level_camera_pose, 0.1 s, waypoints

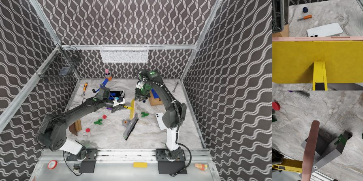R 15 653 424, -43 89 -11, 89 45 13, 32. L -74 687 381, 90 43 0, -5 9 -99, 14. Camera 883, 0 79 62, 100 -1 0
R504663356457589489589545513032 L482672345590543500495509401014

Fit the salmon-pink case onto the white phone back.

R505661357449586497582550528032 L481672346592540499496508400000
